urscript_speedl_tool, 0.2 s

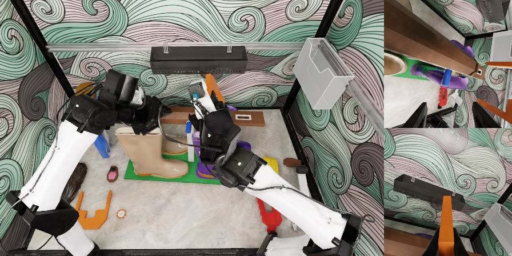R 45 409 457, 3 -6 100, 92 -38 -5, 14. L -96 496 458, 58 65 49, 66 -73 19, 57. Camera 888, -1 77 64, 100 1 0

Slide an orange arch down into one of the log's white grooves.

speedl(in_tool([-0.094, 0.023, 0.086, -0.14, -0.18, 0.44]), a=5) # right
rq_move(255) # right
speedl(in_tool([-0.002, -0.003, -0.001, 0.00, 0.00, 0.00]), a=5) # left
rq_move(100) # left
